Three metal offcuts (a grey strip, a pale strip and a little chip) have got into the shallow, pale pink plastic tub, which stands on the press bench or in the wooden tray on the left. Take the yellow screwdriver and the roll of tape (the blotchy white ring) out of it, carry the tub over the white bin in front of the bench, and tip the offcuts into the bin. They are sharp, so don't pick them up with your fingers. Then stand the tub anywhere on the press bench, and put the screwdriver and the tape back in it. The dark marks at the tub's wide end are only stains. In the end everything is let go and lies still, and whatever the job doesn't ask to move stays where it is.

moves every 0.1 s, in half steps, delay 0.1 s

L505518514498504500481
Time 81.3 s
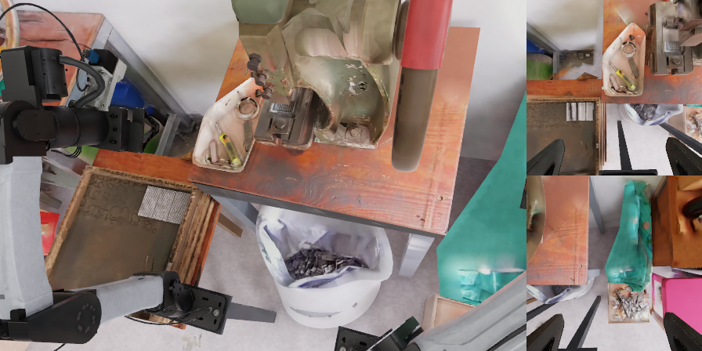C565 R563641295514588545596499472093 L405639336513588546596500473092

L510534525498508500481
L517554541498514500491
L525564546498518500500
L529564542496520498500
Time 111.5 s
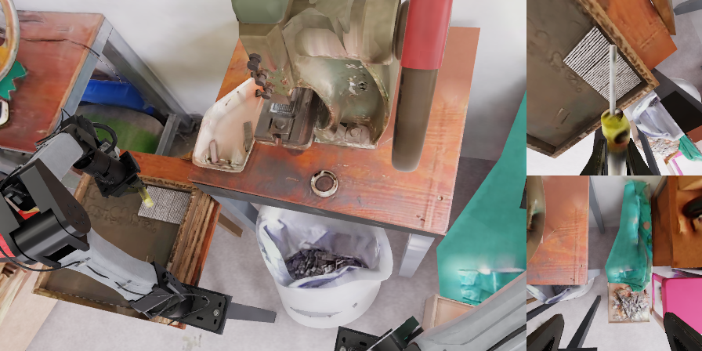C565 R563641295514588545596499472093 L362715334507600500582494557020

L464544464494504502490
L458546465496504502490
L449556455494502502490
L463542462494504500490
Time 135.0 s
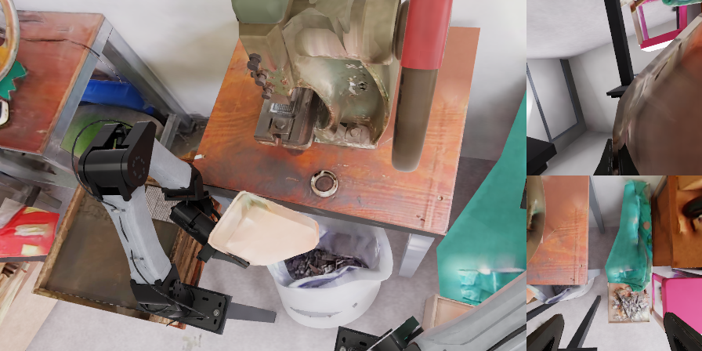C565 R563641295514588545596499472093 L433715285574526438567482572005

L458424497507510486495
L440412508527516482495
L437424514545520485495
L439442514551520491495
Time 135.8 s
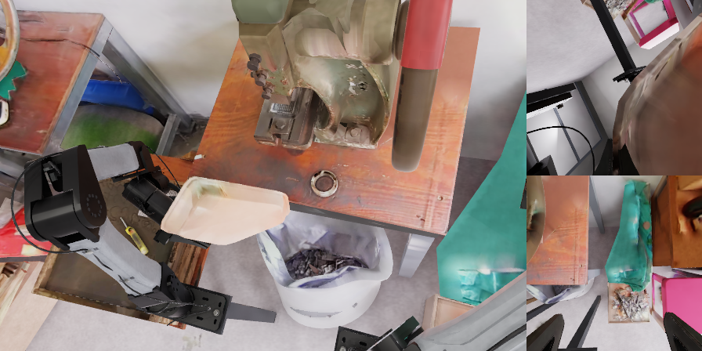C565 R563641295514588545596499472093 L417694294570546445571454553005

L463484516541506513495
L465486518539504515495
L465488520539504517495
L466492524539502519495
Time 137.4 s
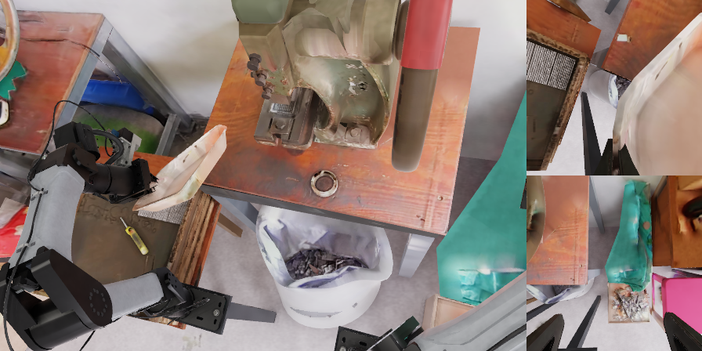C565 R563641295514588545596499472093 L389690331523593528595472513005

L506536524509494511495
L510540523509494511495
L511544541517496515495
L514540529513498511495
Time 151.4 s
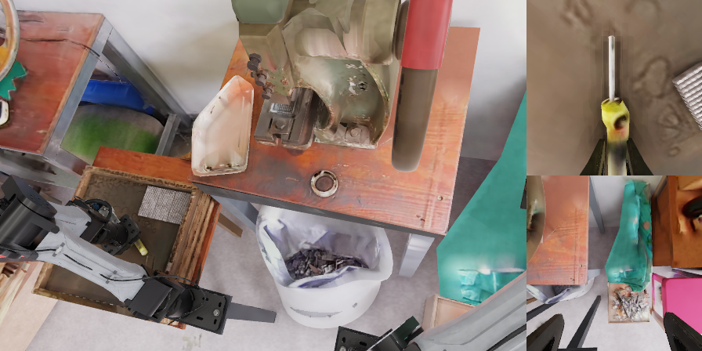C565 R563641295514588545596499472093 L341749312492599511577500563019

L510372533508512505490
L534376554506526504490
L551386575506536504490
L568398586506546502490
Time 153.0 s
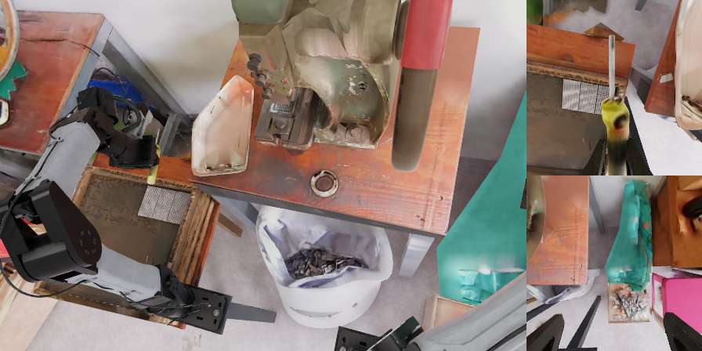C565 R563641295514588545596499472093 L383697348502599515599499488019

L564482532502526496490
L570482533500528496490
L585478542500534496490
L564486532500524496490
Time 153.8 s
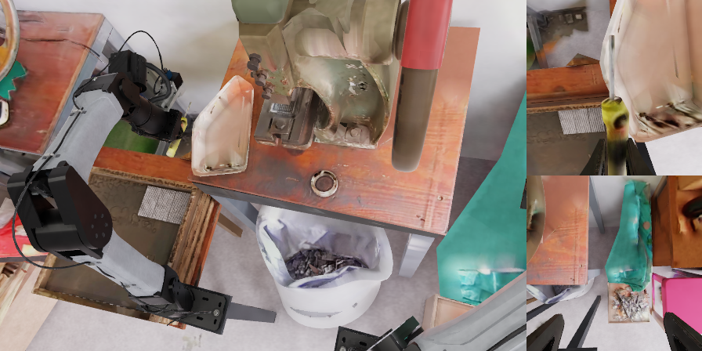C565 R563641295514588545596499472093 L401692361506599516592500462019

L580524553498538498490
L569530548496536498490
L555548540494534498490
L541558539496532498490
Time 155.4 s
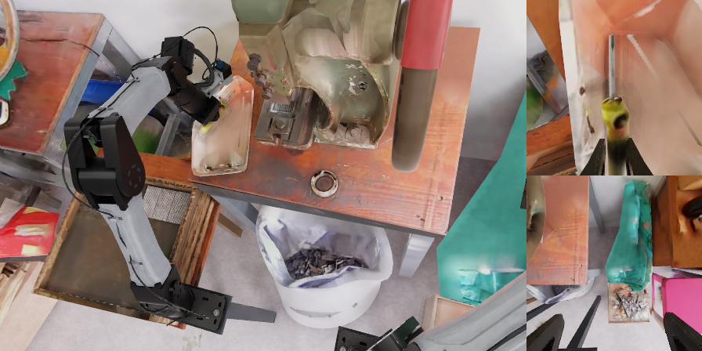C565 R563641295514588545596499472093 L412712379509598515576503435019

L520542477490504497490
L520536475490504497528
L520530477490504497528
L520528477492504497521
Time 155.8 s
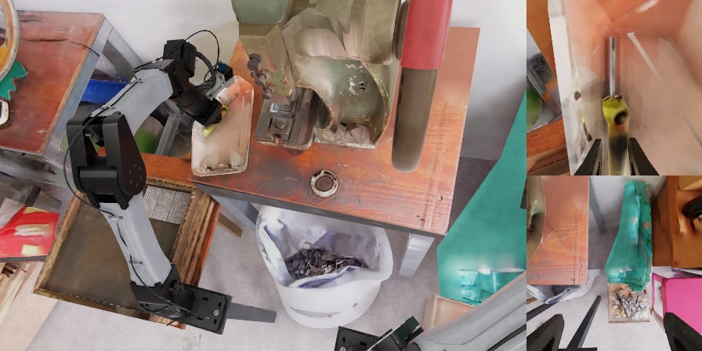C565 R563641295514588545596499472093 L412714379509598515576503435045

L523526478492504495500
L520526477490504497500
L520526477490504497500
L520526477490504497500
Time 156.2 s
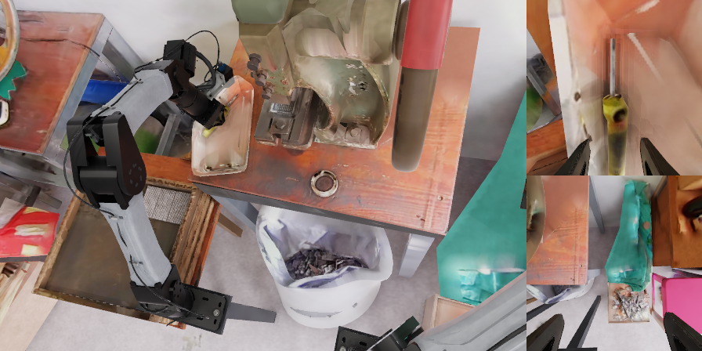C565 R563641295514588545596499472093 L412714379509598515576503435046

L520526477490504497500
L520526477490504497500
L520526477490504497500
L519524479492504497500
L513516483494502496500
L505508492
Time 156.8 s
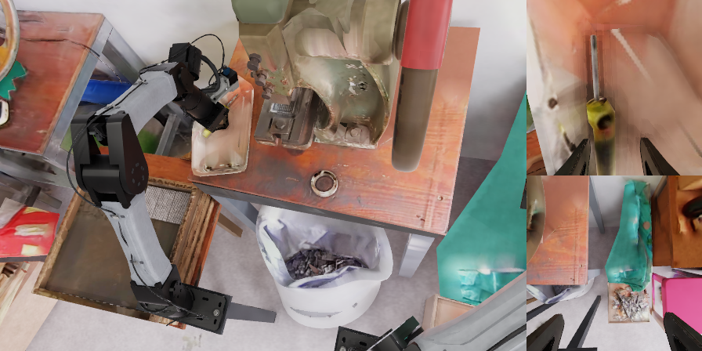C565 R563641295514588545596499472093 L414717376510599512575501433046

L504504496
L504502496
L504504496
L502502496
L504504496
L504502496
L504504496
L504502496
L502502496
L502504496
L504504496
L504502496
L504502496
L502502496
L502504496
L504504496
L502502496
L502502498
L503456508506500498500
L503408518512500497500
L505372514514498495500
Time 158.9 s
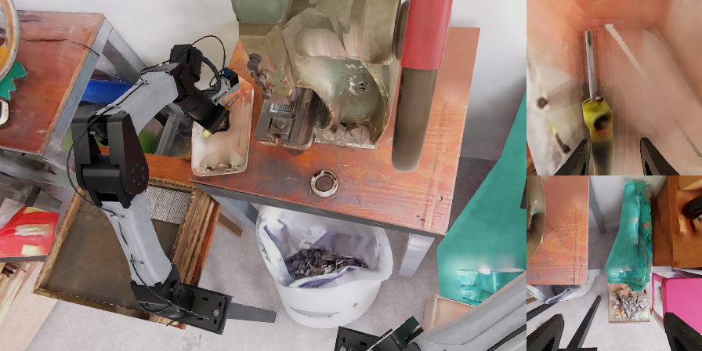C565 R563641295514588545596499472093 L414716374509599507575498433046

L507340520522496495500
L508356493522494493500
L510392465517492491500
L510430445507490491500
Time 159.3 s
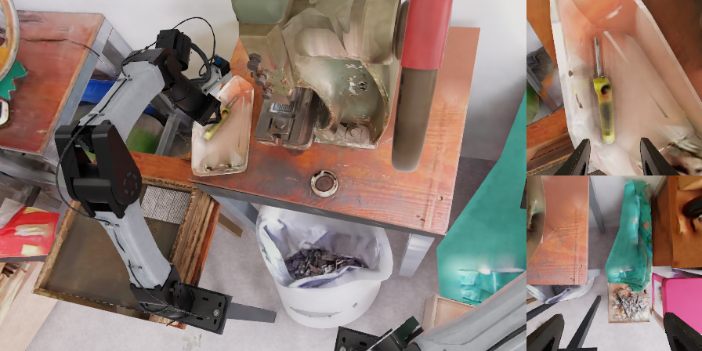C565 R563641295514588545596499472093 L414699372511598513575500434046

L513460425503490490537
L517470421505488490537
L519468425507488489517
L525466428511490487500
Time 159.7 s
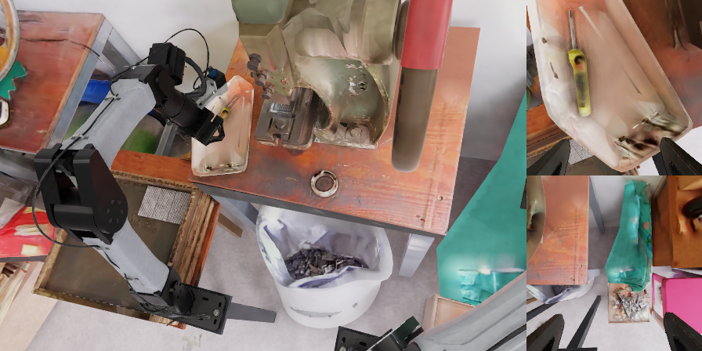C565 R563641295514588545596499472093 L416697358514598511577496437083

L529472428513490487500
L531478424513490489500
L537480425513492489500
L541480429515494487500
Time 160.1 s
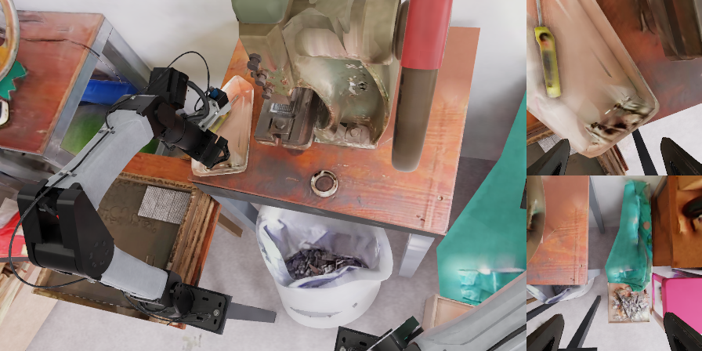C565 R563641295514588545596499472093 L421696345518597517578496438083

L542482431517494487500
L552486438515498487500
L560490444515500489500
L563494450513500491500
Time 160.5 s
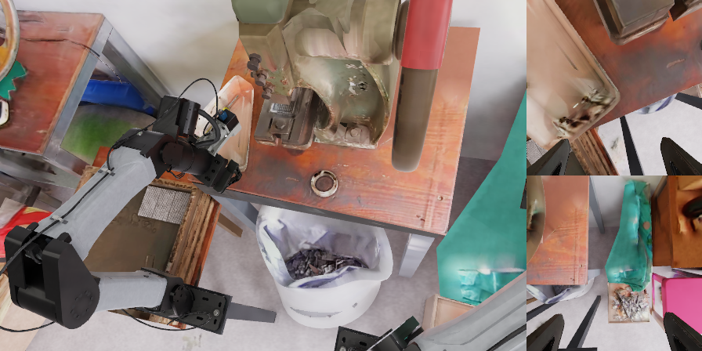C565 R563641295514588545596499472093 L430695334524594523576497435083

L565496460512500493500
L566494474514500495500
L569492481514500495500
L569492485512498497500
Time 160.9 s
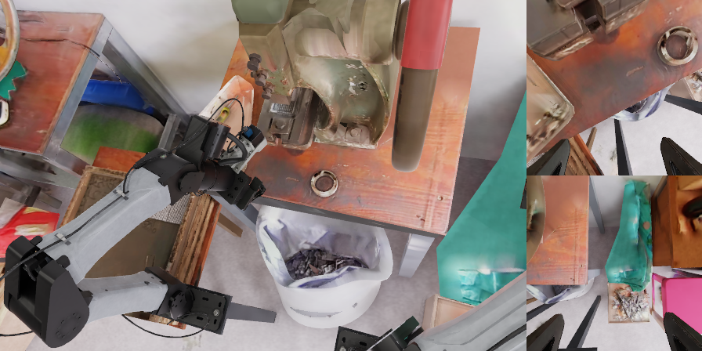C565 R563641295514588545596499472093 L444696326530592525570497429083

L570492493512496497500
L570494501510494497500
L575488511512492495500
L584478521514490493500
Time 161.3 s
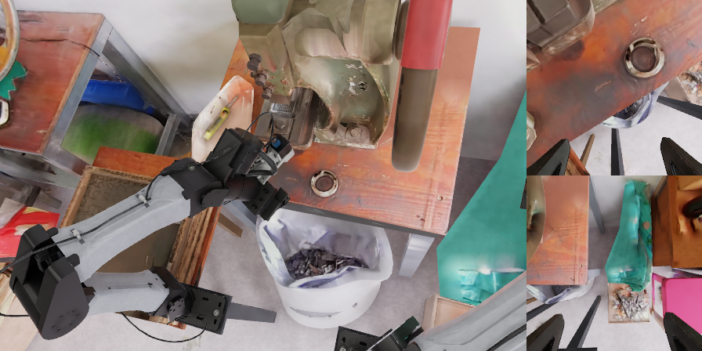C565 R563641295514588545596499472093 L456699322531592525567498425083

L564472526514490493500
L552474527514488493500
L546478525514488493500
L549490521512490493500
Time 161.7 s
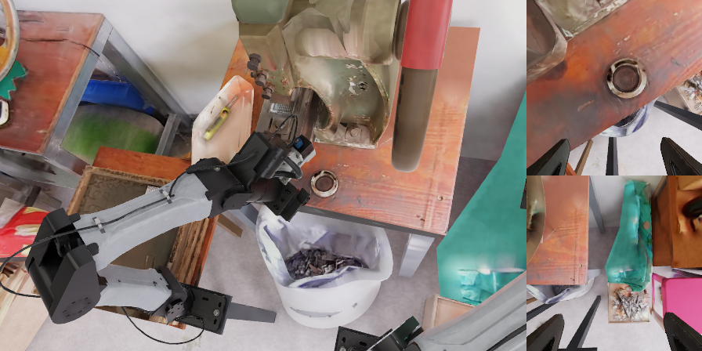C565 R563641295514588545596499472093 L465699322532591528567499426083

L541498517510492495500
L535502518508492497500
L525492518508492497500
L526486524510492493500
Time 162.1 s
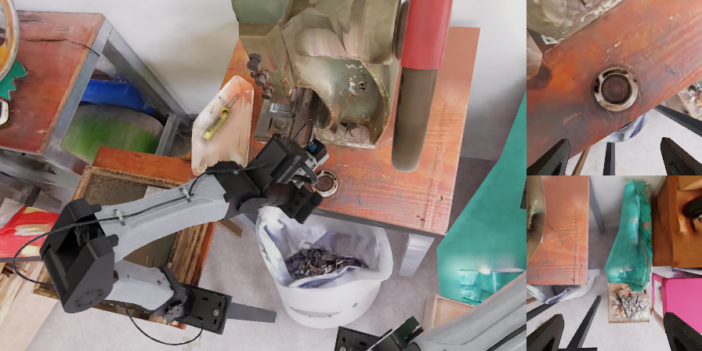C565 R563641295514588545596499472093 L469704321530591527567500426083

L528480530511492491500
L528484530511492491500
L526486528512494493500
L526484526512494493500
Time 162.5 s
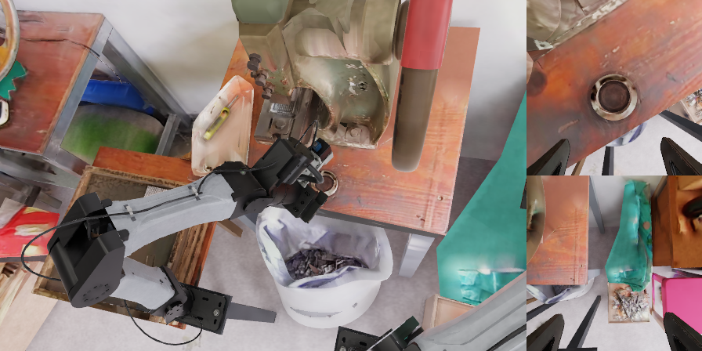C565 R563641295514588545596499472093 L472705323532590529568500426083

L524484526510494493500
L524482526510494493500
L520478525510494493500
L518474525510494493500
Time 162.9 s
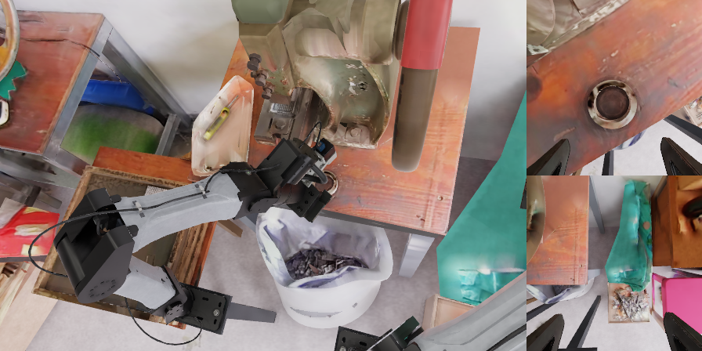C565 R563641295514588545596499472093 L473707324532590529568500426083

L518472523510494493500
L518474523510494493500
L516474523510494493500
L516474523510494493500
L515474521510494493500
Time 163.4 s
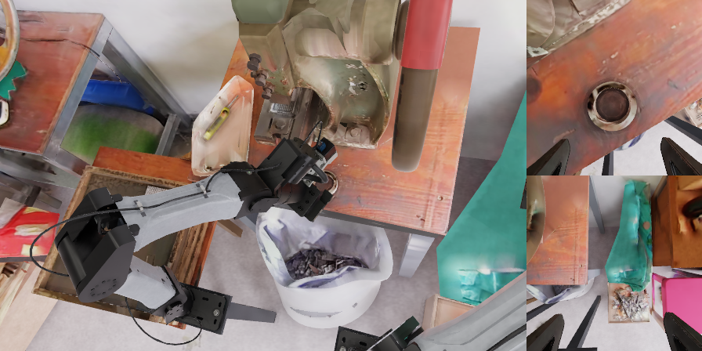C565 R563641295514588545596499472093 L473707324532590529568500426083

L515474521510494493500
L513474521510494493500
L513474521510494493500
L513476519510494493500
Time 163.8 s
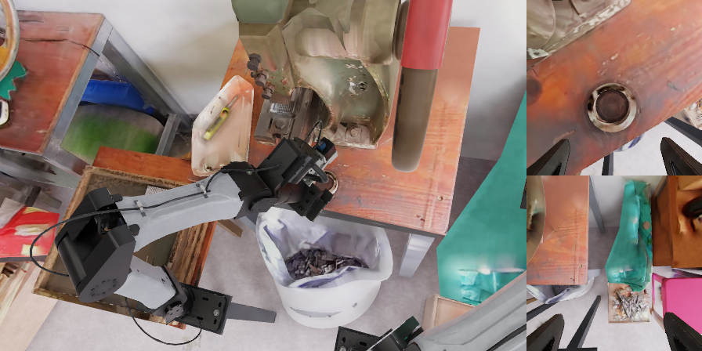C565 R563641295514588545596499472093 L474707324533590530568499427083

L511476519508494495500
L511476519508494495500
L511476519508494495500
L511476519508494495500
L509476519508494495500
L511476517508494495500
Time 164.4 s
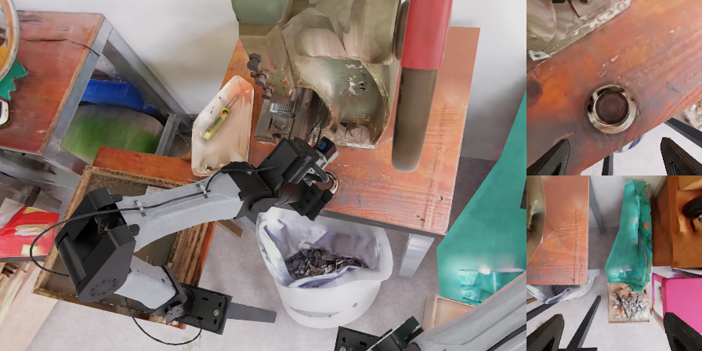C565 R563641295514588545596499472093 L474706324533589531568500427083

L509480515508496495500
L507482514506496496500
L509482513506496496500
L509482513506496496500
L509482513506496496500
L509482513506496496500
L509482513506496496500
L507484512506498498500
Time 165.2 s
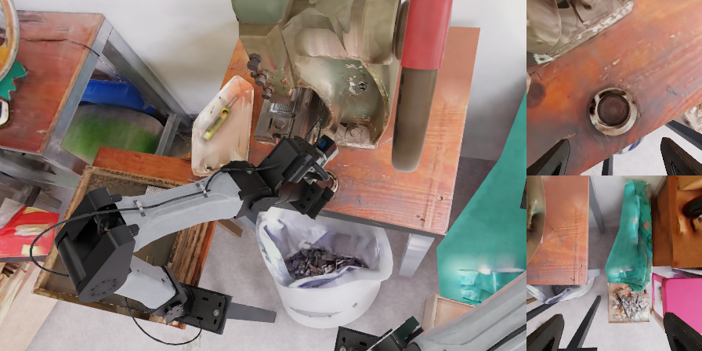C565 R563641295514588545596499472093 L474706325534589532569500428083

L505488510
L502492506
L502494504
L502494502
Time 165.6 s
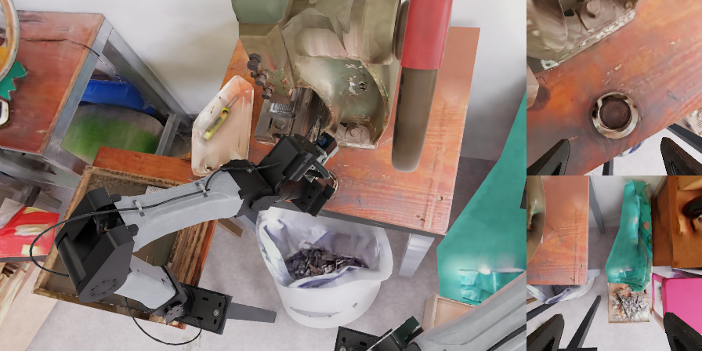C565 R563641295514588545596499472093 L475705326533588533570501428083

L494522506500498502500
L489552511498498504500
L482558505497498508500
L476570498495500510500
L478570499495500508500
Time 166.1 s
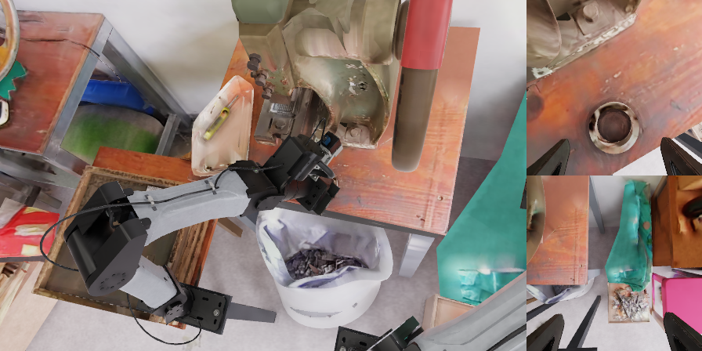C565 R563641295514588545596499472093 L477709328535587534570500428083

L478568499495500508500
L474564496495500510500
L474554496495500508500
L476548498495500508500
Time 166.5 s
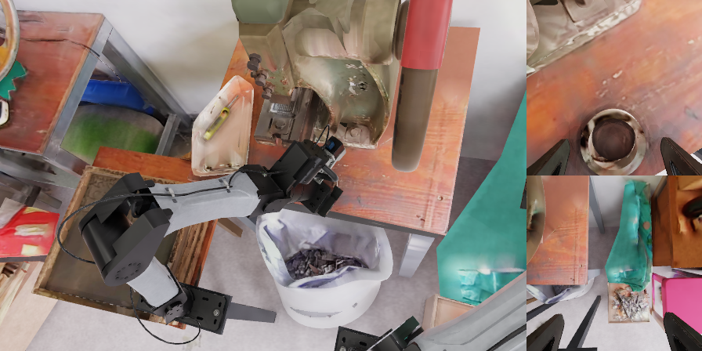C565 R563641295514588545596499472093 L478716329535587534570500428083

L474540496495500508500
L472532494497500508500
L472528494497500508460
L472528494495500508460
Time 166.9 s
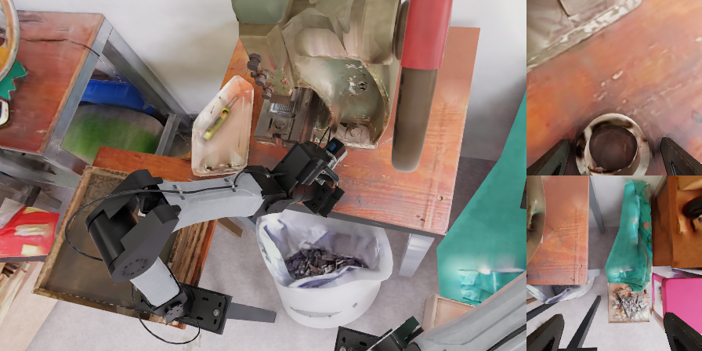C565 R563641295514588545596499472093 L479718329535587534570500428061

L470528494495500508460
L469526492495500508460
L469528492495500508460
L469528492495500508460
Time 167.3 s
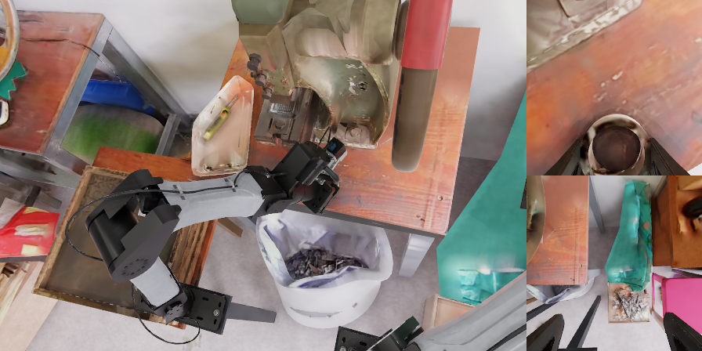C565 R563641295514588545596499472093 L479718329535587534570500428057

L480480499498500504490
L490432507504500498490
L484394507504496496490
L485368511509494491490
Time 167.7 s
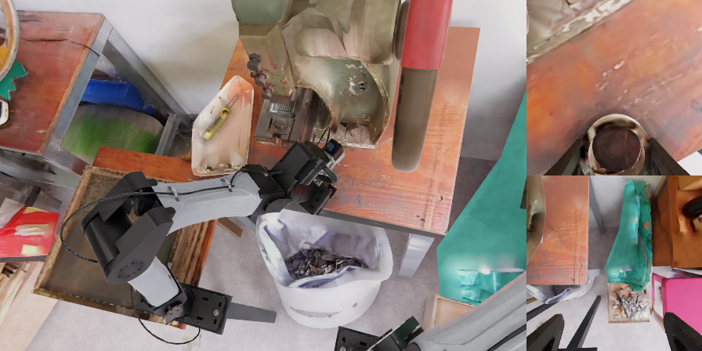C565 R563641295514588545596499472093 L476713327532589532570501428057

L460392507509490491490
L434434498506484496490
L411470488500482502490
L421498483496486506490
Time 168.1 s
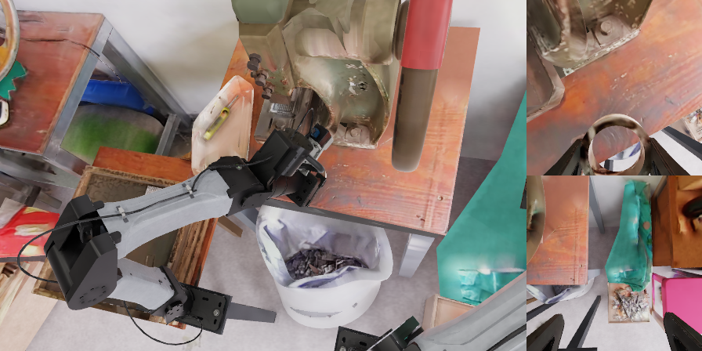C565 R563641295514588545596499472093 L471697327534586537573501432057

L417504489498482506490
L407504494500478504490
L391502493502474504490
L416502496502480502490
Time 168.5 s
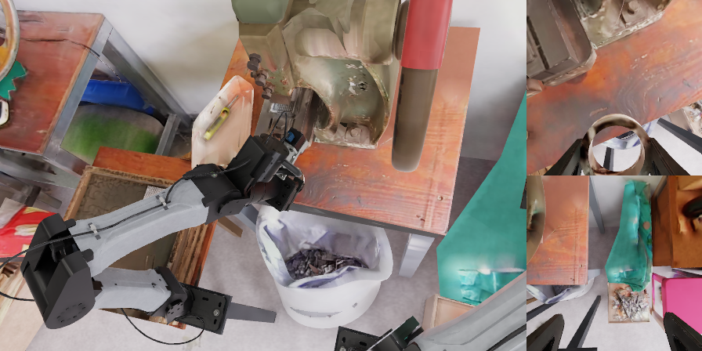C565 R563641295514588545596499472093 L459696326530586541579502439057

L418504501500478502490
L408508508500476504490
L394506511500472504490
L422506505500478504490
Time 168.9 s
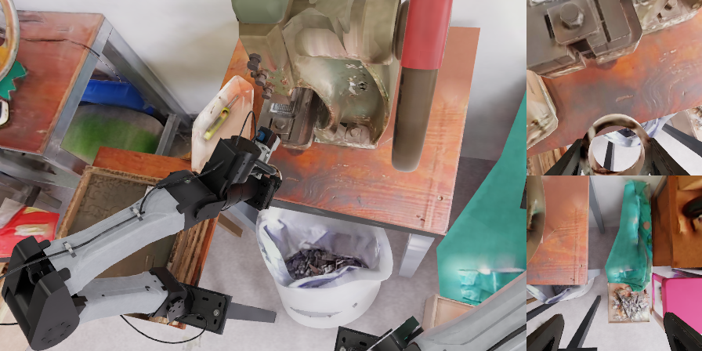C565 R563641295514588545596499472093 L447695329525585546586502449057

L429500515500480502490
L425498525500476500490
L414490536500472500490
L439494520500484500490
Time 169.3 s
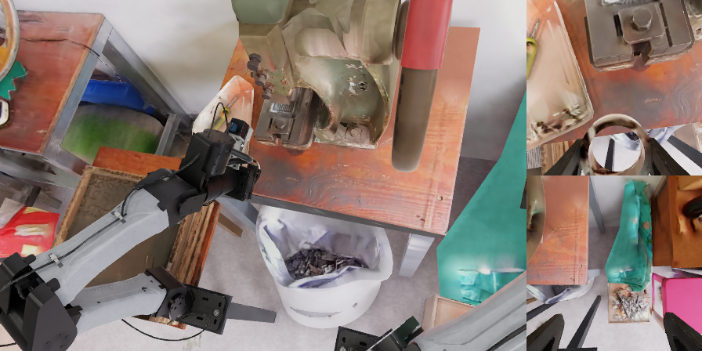C565 R563641295514588545596499472093 L436692335518584551593502463057

L450500527498486500490
L451500543498484500490
L444500560498480498490
L461498549498486498490
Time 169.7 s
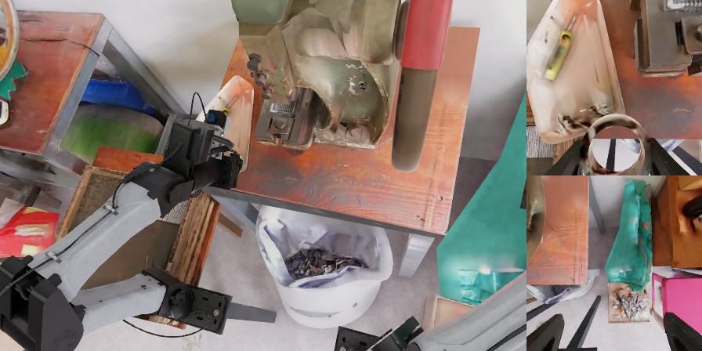C565 R563641295514588545596499472093 L427693341511585552597503475057

L467504550498488498490
L466512558498488496490
L462516561498486496490
L473538546494490498490
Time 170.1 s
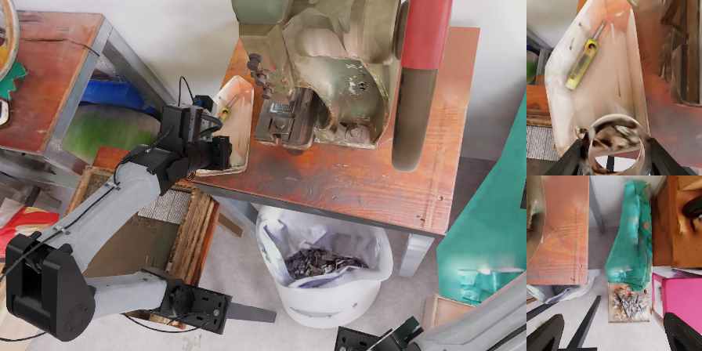C565 R563641295514588545596499472093 L421695351506585552599502486057

L487556539494494498490
L492564529492496499490
L491562517492496499490
L493554509494498498490
